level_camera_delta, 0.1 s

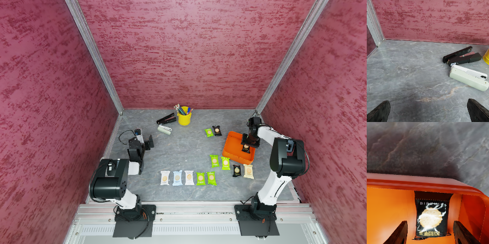R 436 850 521, 13 97 22, 94 -5 -34, 54. L -244 778 526, -5 28 96, 100 -5 7, 92. Camera 893, 1 77 64, 100 -1 0

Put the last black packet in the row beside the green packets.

R502520500498502501501 L500500500500500500501
